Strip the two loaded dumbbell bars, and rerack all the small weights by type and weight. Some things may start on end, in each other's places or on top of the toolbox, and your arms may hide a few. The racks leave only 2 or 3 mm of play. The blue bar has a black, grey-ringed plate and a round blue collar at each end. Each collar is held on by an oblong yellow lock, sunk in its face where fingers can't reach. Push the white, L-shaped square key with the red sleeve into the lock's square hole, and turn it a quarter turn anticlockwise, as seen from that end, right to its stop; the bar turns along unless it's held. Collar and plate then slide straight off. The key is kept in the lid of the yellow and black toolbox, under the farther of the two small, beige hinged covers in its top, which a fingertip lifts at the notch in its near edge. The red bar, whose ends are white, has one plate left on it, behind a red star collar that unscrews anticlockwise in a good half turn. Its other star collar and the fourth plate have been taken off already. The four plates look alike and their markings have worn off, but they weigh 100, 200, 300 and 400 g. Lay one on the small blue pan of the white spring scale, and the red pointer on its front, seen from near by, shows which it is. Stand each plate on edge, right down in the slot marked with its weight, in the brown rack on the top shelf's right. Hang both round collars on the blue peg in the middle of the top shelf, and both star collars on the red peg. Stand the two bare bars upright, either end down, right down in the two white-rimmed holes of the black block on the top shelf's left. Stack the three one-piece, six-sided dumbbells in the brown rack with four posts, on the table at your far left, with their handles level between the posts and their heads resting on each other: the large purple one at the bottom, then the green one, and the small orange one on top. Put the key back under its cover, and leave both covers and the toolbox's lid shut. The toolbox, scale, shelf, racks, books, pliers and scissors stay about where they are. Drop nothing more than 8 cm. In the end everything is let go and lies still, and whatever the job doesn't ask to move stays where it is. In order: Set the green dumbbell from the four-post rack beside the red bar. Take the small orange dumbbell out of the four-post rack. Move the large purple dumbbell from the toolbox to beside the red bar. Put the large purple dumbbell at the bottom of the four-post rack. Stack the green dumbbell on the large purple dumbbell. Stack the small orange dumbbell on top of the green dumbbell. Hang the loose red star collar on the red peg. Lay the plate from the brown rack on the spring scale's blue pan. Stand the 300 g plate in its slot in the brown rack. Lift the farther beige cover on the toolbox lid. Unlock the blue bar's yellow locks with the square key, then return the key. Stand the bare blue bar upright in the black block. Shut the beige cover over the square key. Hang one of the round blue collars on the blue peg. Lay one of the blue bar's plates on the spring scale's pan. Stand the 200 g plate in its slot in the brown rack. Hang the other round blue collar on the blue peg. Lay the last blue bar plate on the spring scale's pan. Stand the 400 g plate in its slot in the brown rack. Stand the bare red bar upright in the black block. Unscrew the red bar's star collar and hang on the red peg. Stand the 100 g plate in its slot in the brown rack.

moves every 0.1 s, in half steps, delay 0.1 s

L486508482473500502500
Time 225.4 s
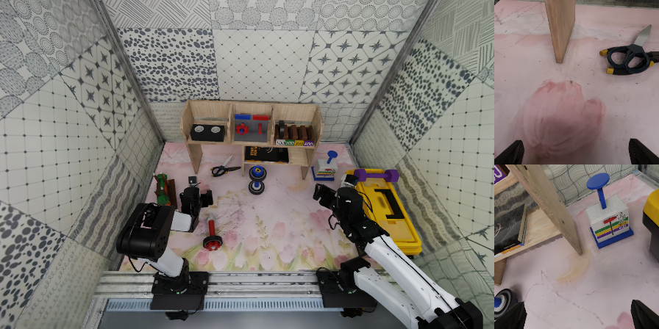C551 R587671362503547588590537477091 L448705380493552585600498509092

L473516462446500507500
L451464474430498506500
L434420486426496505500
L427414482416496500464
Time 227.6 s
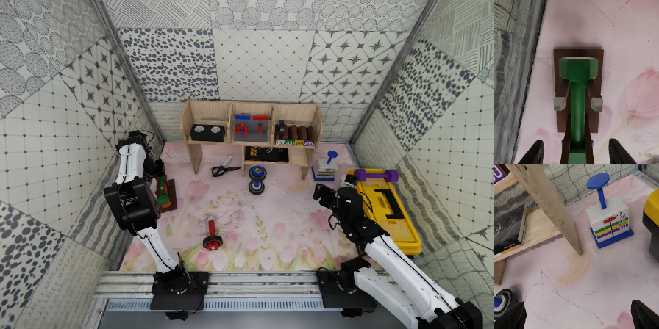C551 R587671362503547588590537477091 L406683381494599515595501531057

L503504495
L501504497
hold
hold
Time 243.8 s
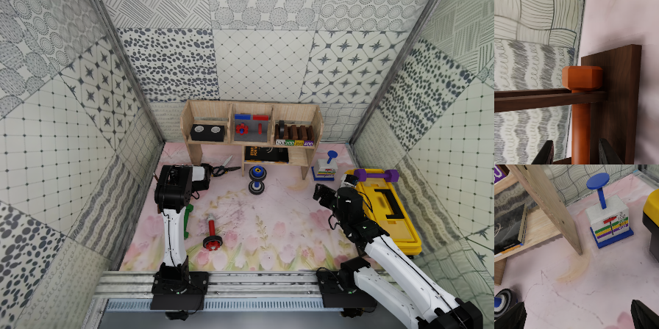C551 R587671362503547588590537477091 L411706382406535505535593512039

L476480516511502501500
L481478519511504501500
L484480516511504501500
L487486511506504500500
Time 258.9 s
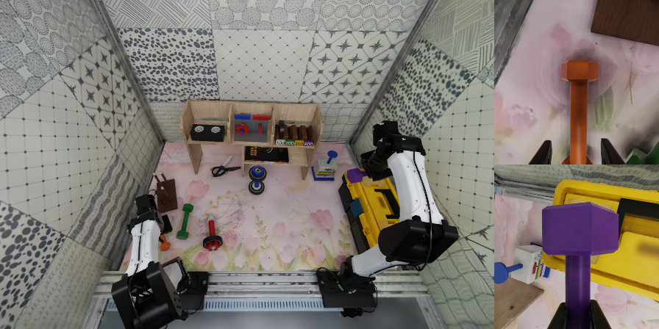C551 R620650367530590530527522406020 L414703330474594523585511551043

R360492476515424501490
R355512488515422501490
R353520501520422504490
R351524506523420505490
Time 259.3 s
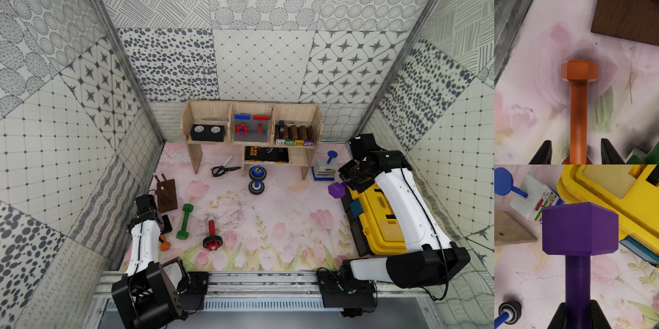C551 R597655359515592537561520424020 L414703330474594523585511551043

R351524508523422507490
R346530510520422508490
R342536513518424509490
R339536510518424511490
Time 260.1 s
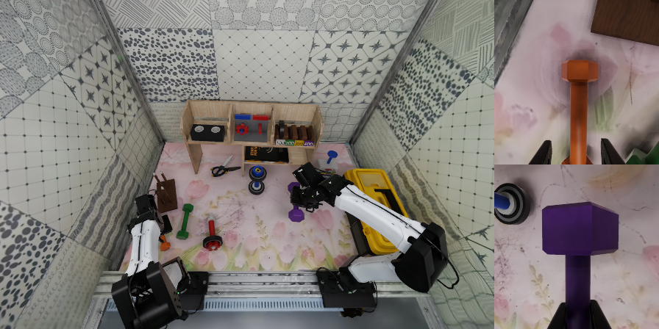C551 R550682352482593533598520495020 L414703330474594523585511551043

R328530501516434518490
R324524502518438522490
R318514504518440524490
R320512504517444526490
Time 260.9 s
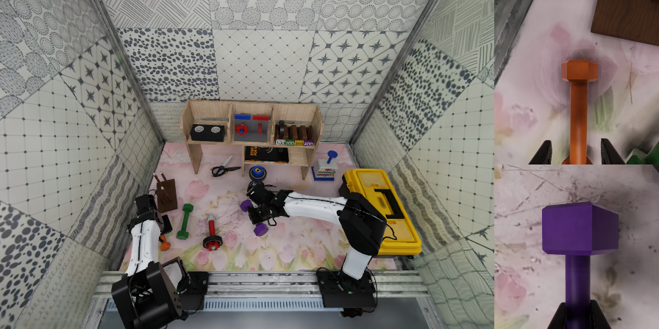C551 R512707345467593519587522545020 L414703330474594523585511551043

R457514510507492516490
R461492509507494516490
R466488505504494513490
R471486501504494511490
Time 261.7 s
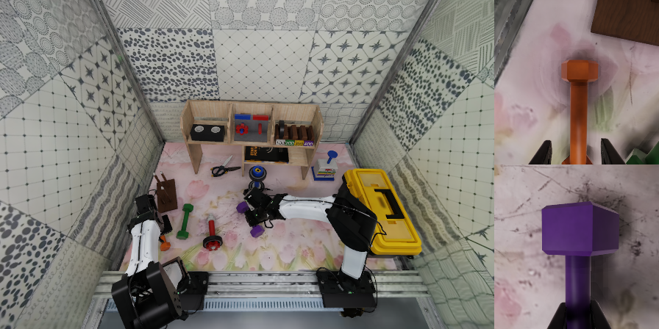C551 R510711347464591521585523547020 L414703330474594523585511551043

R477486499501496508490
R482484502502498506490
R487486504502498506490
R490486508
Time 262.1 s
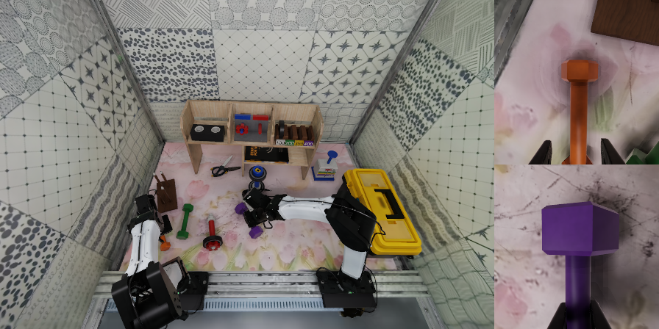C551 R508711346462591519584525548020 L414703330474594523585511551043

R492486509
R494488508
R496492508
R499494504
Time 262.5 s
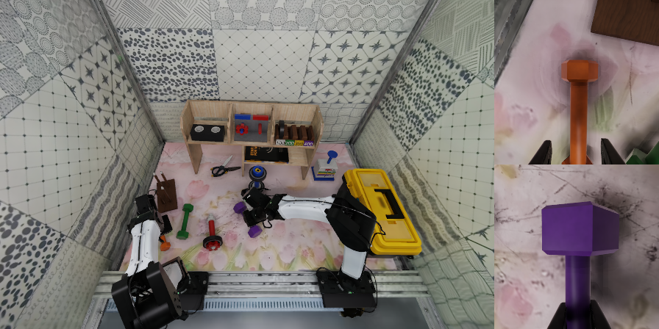C551 R507710346461590519583526549020 L414703330474594523585511551043

R501496504
R501498504
R501498504
hold
R501500502
R499504503
R499510503
R501516502
R501520502
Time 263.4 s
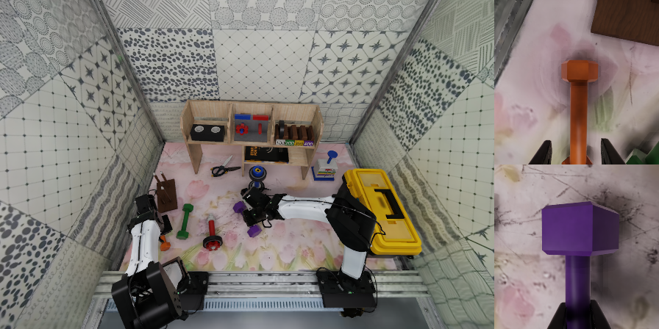C551 R506709346460589520583526549020 L414703330474594524585511551043

R504528499
R507534496
R510536492
R512538492
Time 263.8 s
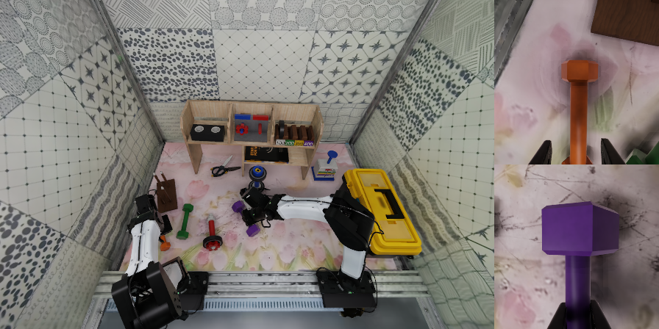C551 R505710347458588521583527549020 L414703330474594524585511551043

R514542491498502494490
R515544489496502495490
R517546488496502493490
R518548490496502493490
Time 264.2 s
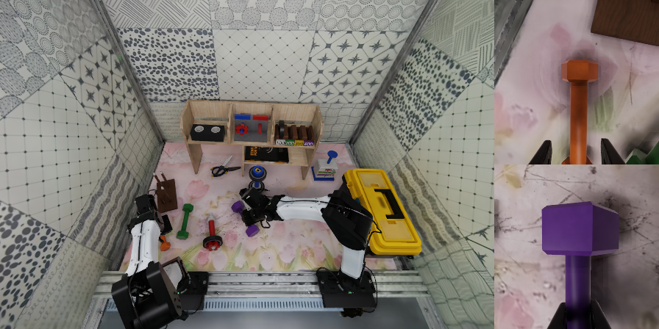C551 R504711348457588522582528550020 L414703330474594524585511551043

R520552489496502493490
R522556489495502491490
R523560488495502491490
R525558488494502489490
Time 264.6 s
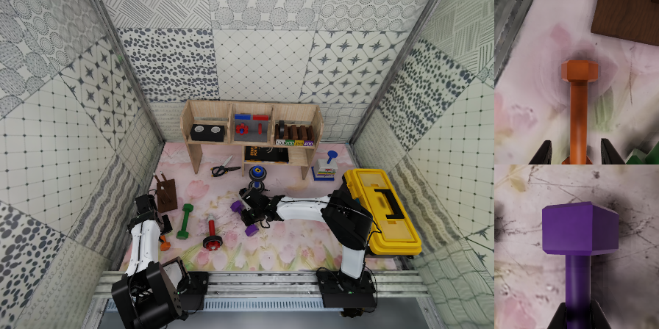C551 R503711348455587522582529550020 L414703330474594524585511551043

R500500500500500500490
hold
hold
R503502501
R506504500499500498524 L525496505496496493500
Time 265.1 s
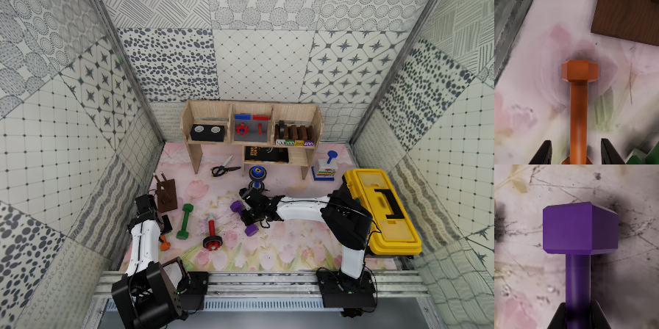C551 R503711348455586522581530550020 L414703330474594524585511551043

R508506498499500496524 L549492507490492489500
R520492491498500494520 L585478527487492487519
R540484481495502491500 L606468535486490488519
R567466472494502487500 L622468534485492492510
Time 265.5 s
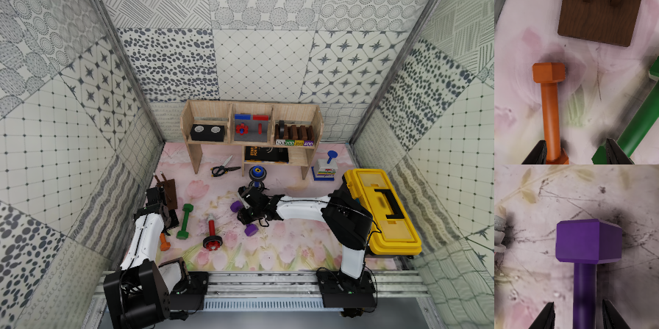C551 R501708349453585524580531551042 L425700337479595523588508546056

R588452465495504485500 L622472527486488496500
R623454464500506479500 L626484507486488502500
R648466464500510473500 L627492497487486506500
R670476466500514468500 L628498486491484511500
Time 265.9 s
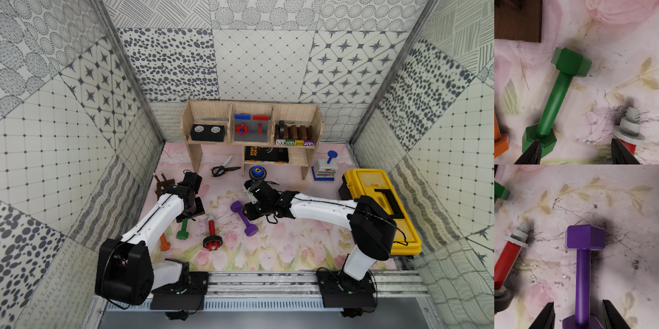C551 R511691348451582529581531551042 L453695346486597521593505537061

R675478468502518466500 L623500485494482515500
R675480464502518466500 L620498486497476518500
R675482462501520464500 L616498488500472521500
R670474468502522466500 L619498491506468523500
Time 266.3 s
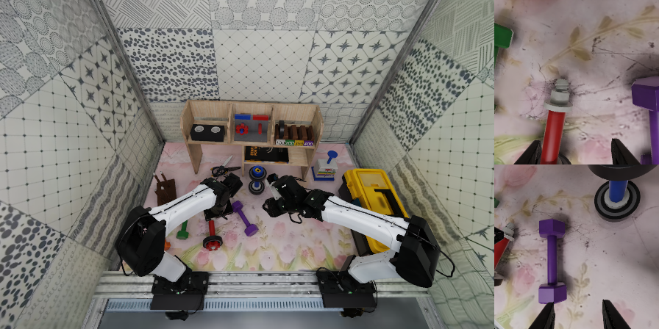C551 R530679348456581540586524545042 L477694346484597520593508536061

R665468471502526466500 L618498493510468524500
R663470470500528466500 L601510499509472522500
R660468469498530467500 L581522503508480518500
R658462470498534467500 L518532505504484518500
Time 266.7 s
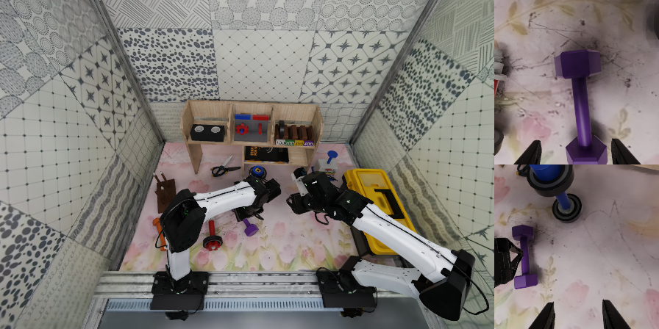C551 R552666348468579553593515534042 L504695347479595523590509543061

R655460471496536468500 L470538505503486516500
R644458476498540473500 L451526503501488515500
R634454484500542479500 L454516502500492513500
R604484485491534480500 L466504500501494510500
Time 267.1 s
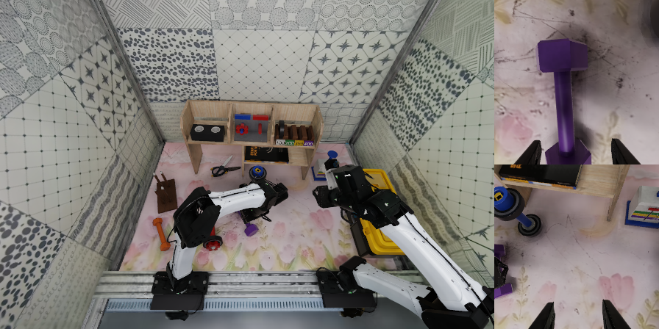C551 R576649349486574566599508512042 L507700348476594523587511548061

R579512485485524480500 L470504497502496512500
R547538483479514482500 L467504496500496513500
R525546481478506484500 L467504494500496513500
R516540484481504487500 L469502495499498511500
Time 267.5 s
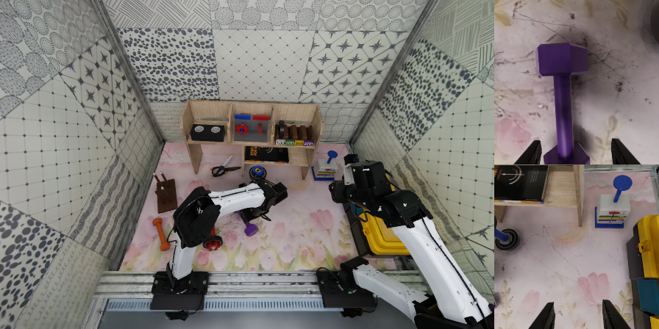C551 R584646349496574567600504502042 L507700349476594523587510549061

R514536485484504488500 L475498495499498509500
R515534487484504490500 L484496497498498507500
R513532487484504490500 L493494498
R511530488487502492500 L497496499
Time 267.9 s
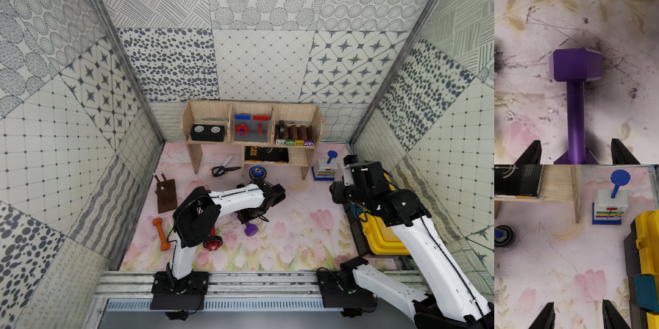C551 R585648348498576565600501501042 L503701348470593522585515550061

R508522491490502495500 L503496501
R506516494495500497500 L505496503
R503512495 L505496503
R499510498 L505498503
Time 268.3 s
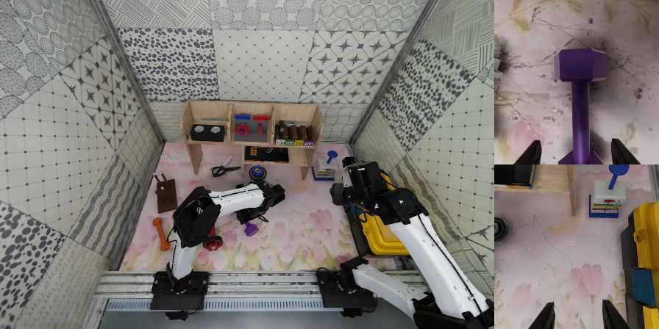C551 R586650347500579562600499501042 L503701348470593522585516550061

L505498503
L505498503
L503500501
hold
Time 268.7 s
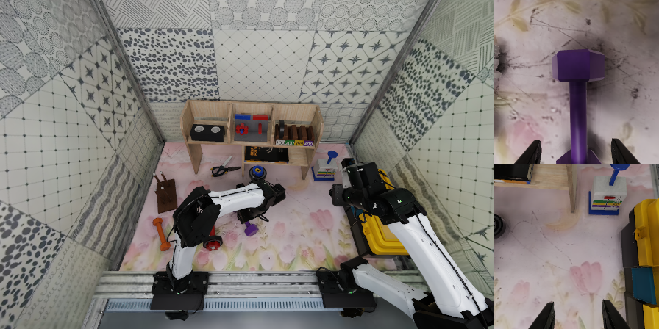C551 R586651347500579561600499501042 L503700348471593523585515550061

hold
hold
hold
hold
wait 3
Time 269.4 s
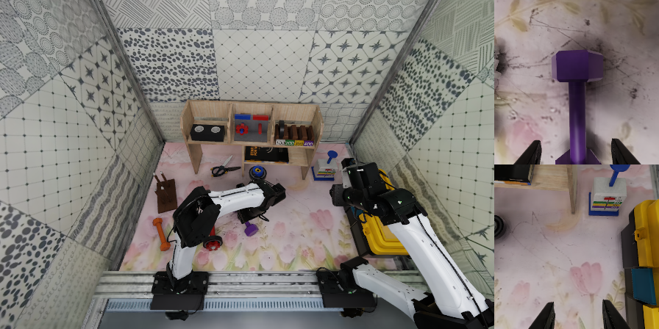C551 R586651347500579562600499501042 L503700348471593523585515550061

hold
L501514502501500497500
L504524505503498497500
L500536506
L499538509504496499500
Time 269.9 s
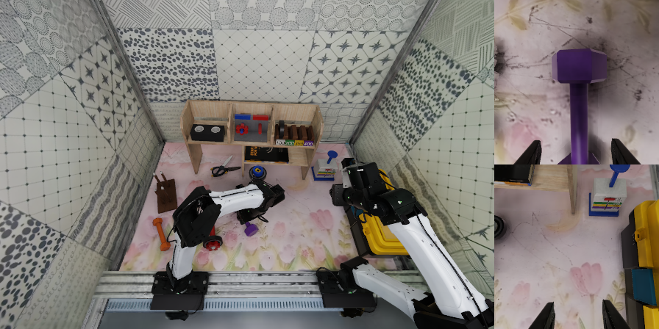C551 R586651347500579562600499501042 L503702348471593523585515550061

L496538508
L497534509
L497534509
L494534508
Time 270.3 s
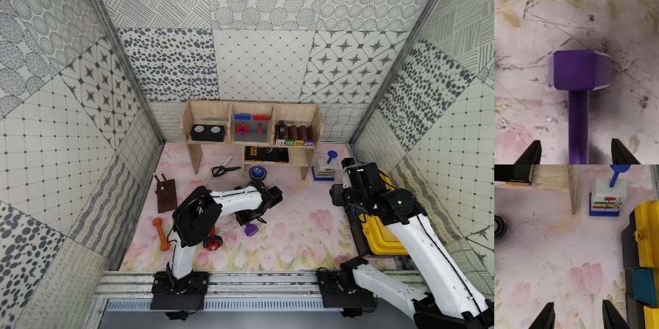C551 R586651347500579562600499501042 L502707349472593523585513552061

L496534508
L496528506
L497526505
L496526506
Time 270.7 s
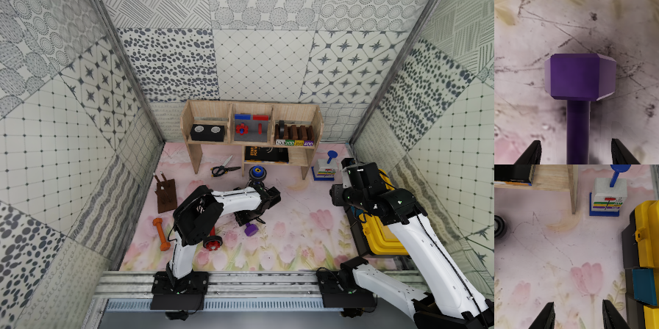C551 R586651347500579562600499501042 L501709350472593523584512553061

L495522504
L497520503497502505500
L499514503497502505460
L501510502499504503460
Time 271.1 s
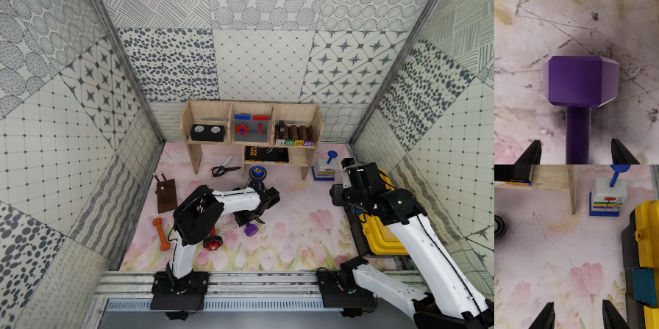C551 R586651347500579562600499501042 L501710350472593523584512553052

L501506504499504503460
L501506502499504503478
L501506502499502503481
L501506502499502503481
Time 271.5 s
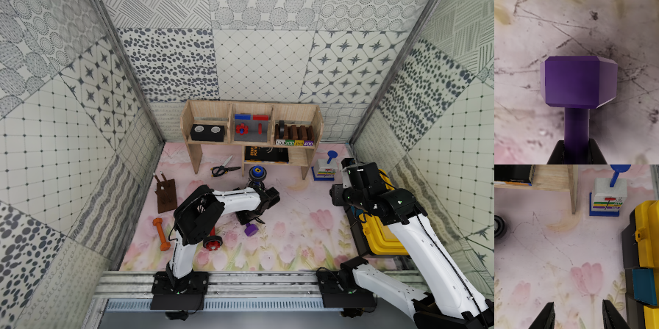C551 R586651347500579562600499501042 L501711350472593523584512553020

L501506502499502503481
L501506502
L501506502
L501506502
L501506502
L501506502
L500506500
L500506500
L500506500
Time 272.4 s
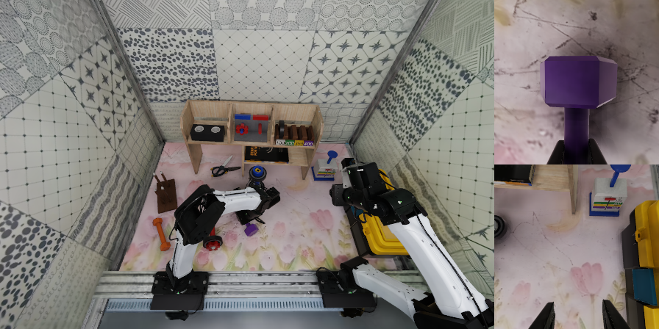C551 R586651347500579562600499501042 L501711350471593523584513552020

L498480501
L497454499
L492418502501506504490
L487384504504508505490
L449372517509520514490
L407370526516530524490
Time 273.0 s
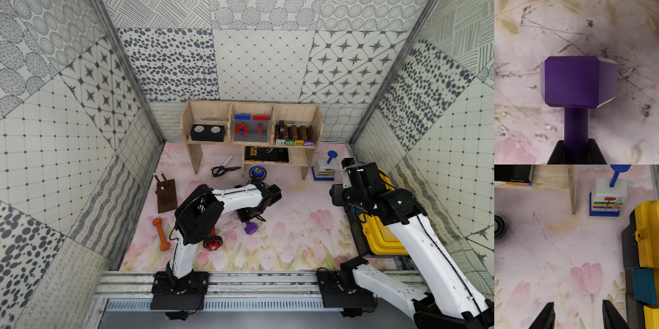C551 R586651347500579562600499501042 L501704351470593522586517548020

L362372534518536536490
L338378538519536546490
L330386539515534552490
L333390537512532555490
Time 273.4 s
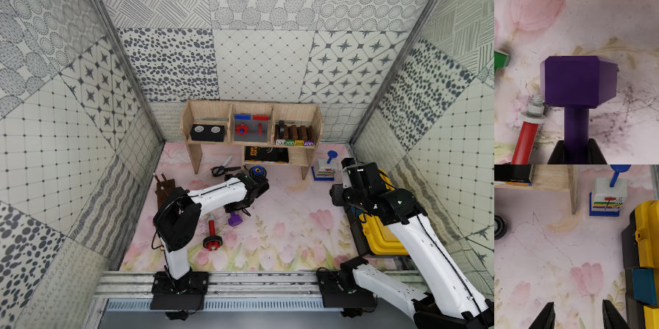C551 R586651347500579562600499501042 L483692356461587530589526538020

L338388538508526558490
L339386535505522561490
L342382543503516562490
L343376547501510563490
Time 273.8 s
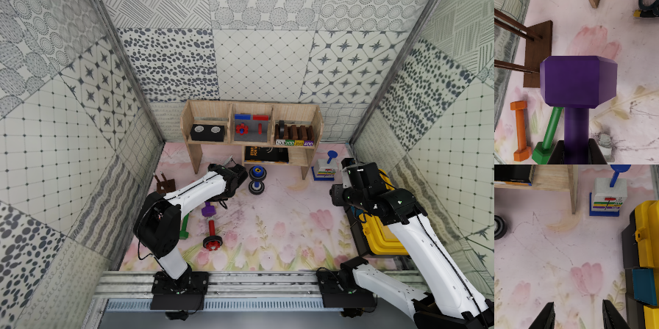C551 R586651347500579562600499501042 L456680364442574533581551528020

L343386553494504565490
L346394563488500567490
L347402567481496569490
L347414567474494569490
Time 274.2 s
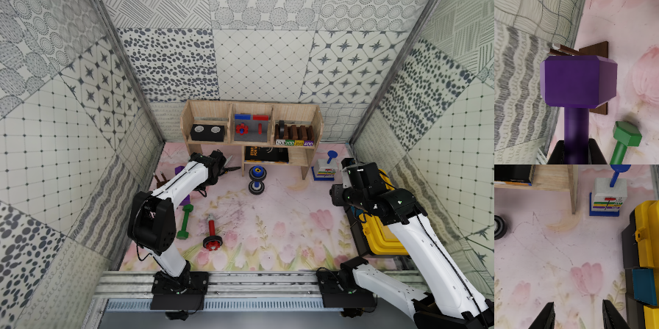C551 R586651347500579562600499501042 L434672371425562525567571523020

L357420563477490560490
L364420561483486552490
L400450543490490541490
L434482524496494533490
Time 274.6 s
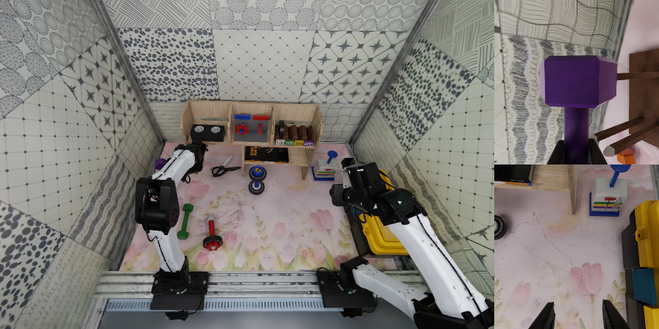C551 R586651347500579562600499501042 L410670381411546507546588511020

L470494505502498525490
L489494504507500521490
L494476506513500519490
L496466506512500517490
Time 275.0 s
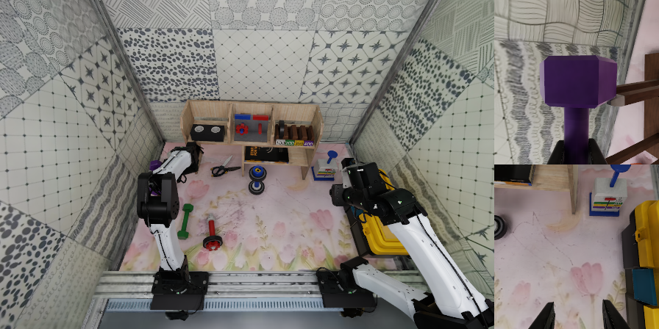C551 R586651347500579562600499501042 L406675381410543504543590507020

L497458503511500515490
L497456503511500515490
L496454501511500515490
L496454501511500515490
L496456501511500515490
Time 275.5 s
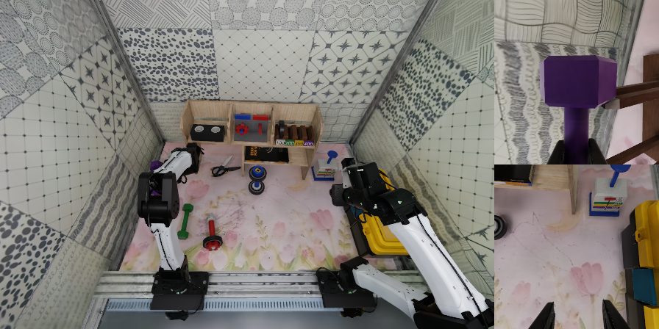C551 R586651347500579562600499501042 L406676382409541504542591507020

L496460501513500513490
L498464501511500509490
L500472500510500505490
L499478498507500502490
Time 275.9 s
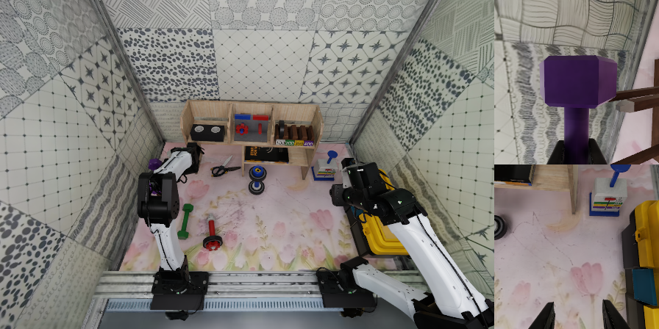C551 R586651347500579562600499501042 L406673382407537505537592509020

L499490498
hold
L500506500
L500506500
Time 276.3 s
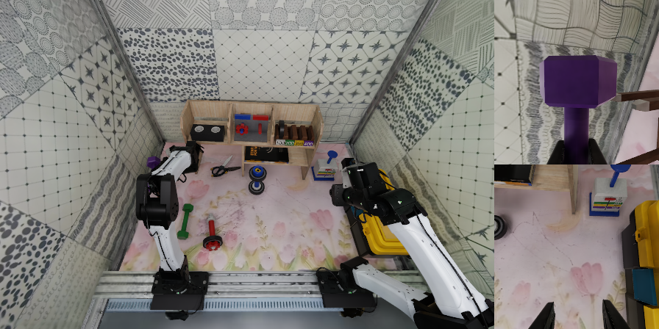C551 R586651347500579562600499501042 L405670382407535506536593511020

L500506500
L500506500
L500506500
L500506500
L500504500
L500504500
L500504500
L500504500
L502504499
L502504499
L503504501505500496490
L504502505510502492490
L504508505512502492490
L503510503514502491490
L503526503509502495490
L504542505501502497490
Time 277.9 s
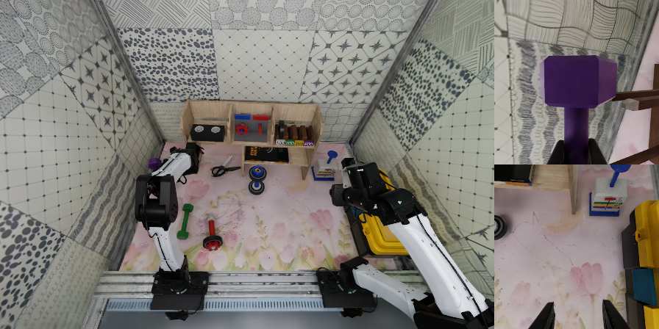C551 R586651347500579562600499501042 L406673381408538508538591514020

L502546508
L503546510
L503550510
L505556509
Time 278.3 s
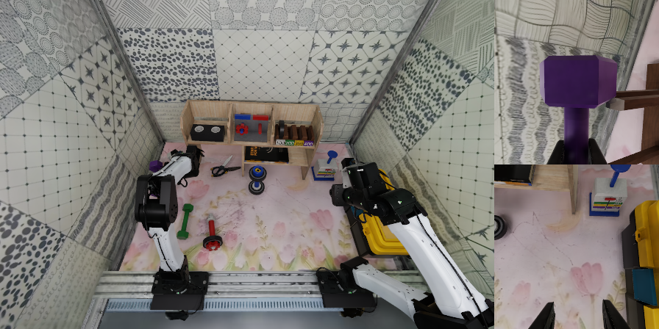C551 R586651347500579562600499501042 L406678381408538509539591516020

L504560507
L504562507
L504564507
L504566505
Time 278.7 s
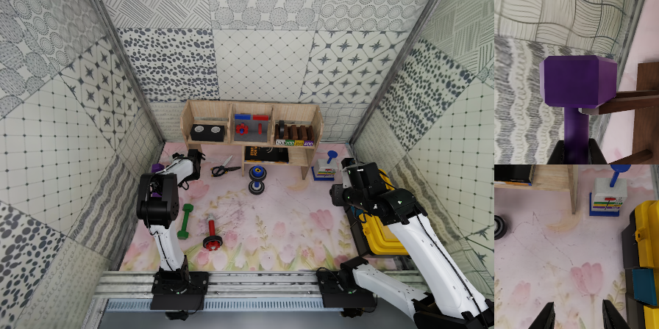C551 R586651347500579562600499501042 L406683381408537509538591516020

L504572507
L504570507
L502568506
L502566506
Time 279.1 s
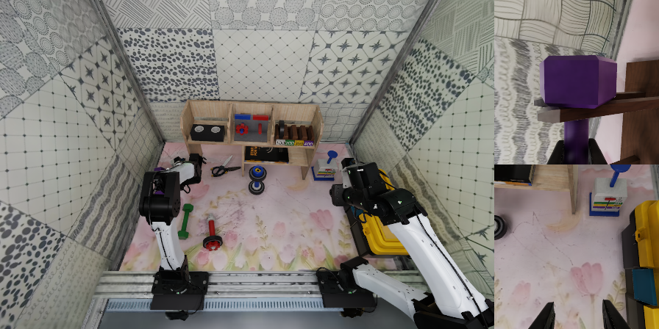C551 R586651347500579562600499501042 L406690381408537508538591515020

L502568506
L504568505495500497490
L503568503493500498490
L503564501495500497490
